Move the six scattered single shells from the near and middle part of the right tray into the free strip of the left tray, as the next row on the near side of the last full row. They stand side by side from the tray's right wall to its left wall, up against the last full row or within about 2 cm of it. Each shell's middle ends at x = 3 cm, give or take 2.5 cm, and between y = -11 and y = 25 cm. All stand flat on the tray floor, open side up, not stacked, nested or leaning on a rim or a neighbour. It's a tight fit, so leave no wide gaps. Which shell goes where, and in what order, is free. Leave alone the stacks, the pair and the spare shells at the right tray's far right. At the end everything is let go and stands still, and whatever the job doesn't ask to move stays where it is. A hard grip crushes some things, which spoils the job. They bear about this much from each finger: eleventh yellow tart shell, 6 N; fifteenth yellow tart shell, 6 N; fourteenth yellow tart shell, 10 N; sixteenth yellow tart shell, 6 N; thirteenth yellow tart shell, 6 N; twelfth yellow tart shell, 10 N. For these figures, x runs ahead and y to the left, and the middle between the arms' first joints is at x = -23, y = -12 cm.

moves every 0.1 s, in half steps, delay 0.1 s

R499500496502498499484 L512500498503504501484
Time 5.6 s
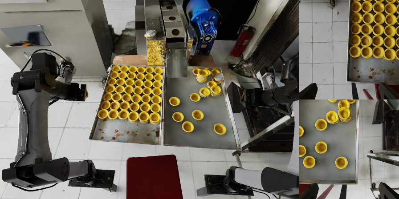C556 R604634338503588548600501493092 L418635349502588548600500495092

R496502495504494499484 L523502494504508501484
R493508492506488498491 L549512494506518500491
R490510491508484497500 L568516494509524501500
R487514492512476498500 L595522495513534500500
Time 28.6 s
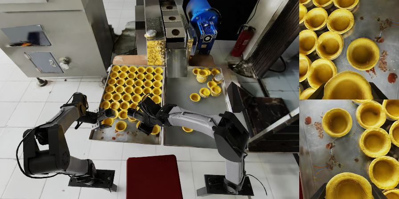C556 R485691339453586519534498594060 L443692345559577522517515403060

R497498503 L500494506
L499494509
L497494510
L496496508
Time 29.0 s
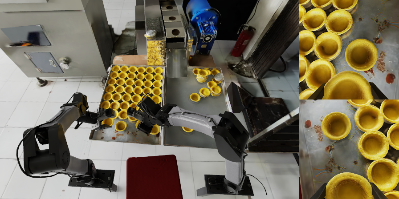C556 R484690339452585520535497594060 L443692345559577522517515403060

L498498505
hold
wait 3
R504516501499500496500 L501518496494500500500
R506532500496500493500 L503534490485500499500
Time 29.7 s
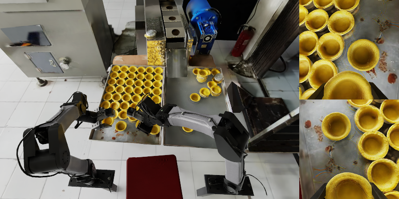C556 R484690339452585520535497594060 L443692346559577522517515403060

R508544499495500491500 L504544486480500498500
R508550499492498490500 L502544487480498498500
R508540499495498491500 L501536489485498499500
R506532500496498493500 L501530489487498498500
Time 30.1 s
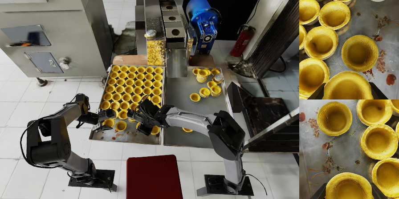C556 R485696339455588518535499594060 L443698344561578515517505402060

R506522498498498494500 L501526489489498499500
R506518500 L501522491491498499500
R504512501499498496508 L500516494494498500508
R504510501499500496508 L500512494496498499508
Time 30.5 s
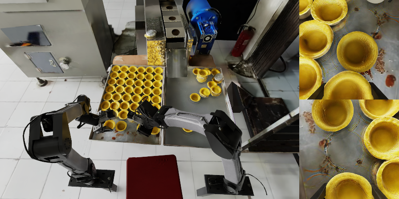C556 R485699339457589516535500594061 L444701343561578511517500401061

R506508500499500496505 L499508496498498501505
R504506501 L501508496
R504504501 L501508496
R504504501 L501508496
R501472504504498505500 L498476505513498502500
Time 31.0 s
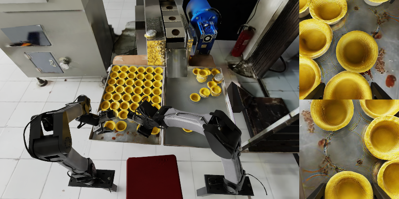C556 R485700339457589516535500594067 L444701343561578510517500401067

R498440505508498510500 L496446514527498505500
R498402505514498516500 L508410516542498507508
R496364508519498525500 L520388516551500506508
R512350517522496526509 L549404508543500502500
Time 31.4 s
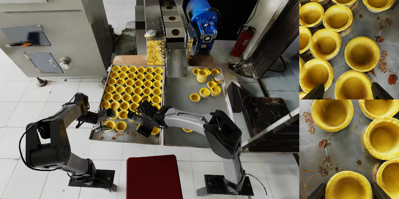C556 R485696339455587518535499594067 L444690346559577525517518403075

R531358523523494524509 L574428500530500496500
R567406541518490515500 L606462493511498490500
R593450550513486506500 L622476498502492487500
R623488557510480499500 L639486503494488487500
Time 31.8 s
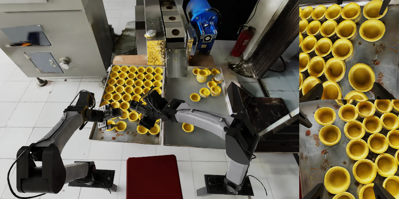C556 R491678348446580528535491593076 L461682343565572527511526404075

R636504559508472493500 L644488512490484489500
R643500559508466493500 L646488520489480493500
R642492557508462493500 L649490527488478496500
R642492551504460494500 L653476539493476498500
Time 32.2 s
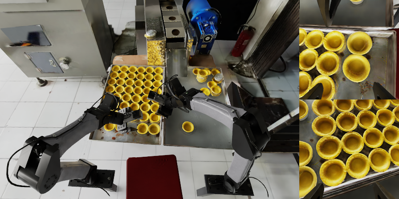C556 R516681364450581529530485594076 L486685338566574515508513401075

R636490551504458492500 L658464543499476496500
R629494555500456494500 L658466543501476497500
R628510551496456493500 L658472537500478500500
R628530541487456492500 L658476535501478502500
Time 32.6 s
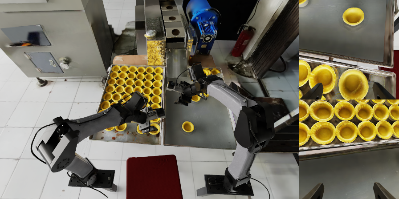C556 R540679381451583528519478596076 L512683338564576511510506401075

R625540531481458494500 L658476530501480502500
R603550518476462498500 L648490523500482506500
R583556501473466501500 L637506519498482511500
R552552478470470506500 L613528516497484516500
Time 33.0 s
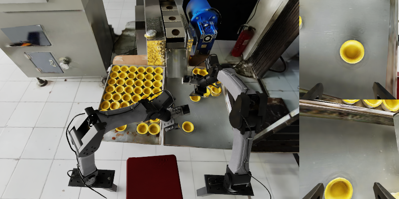C556 R562686395455587520506480598076 L539682340563577510512504401075

R529544467471476508500 L592542515496484518500
R507522458476482510500 L559544512498486518500
R494504458480486511500 L541538514499488515500
R488496460483490512500 L519520512502490512500
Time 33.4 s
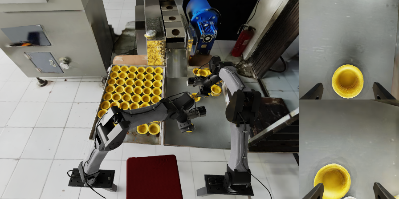C556 R567692396455589511498486599076 L552690340556583507514499401075

R488494466485494512500 L511504513506490506500
R488500466485496512500 L505496513508492504500
R488502466485496512500 L506492513509492501500
R492504469487496511500 L508492512508494499500
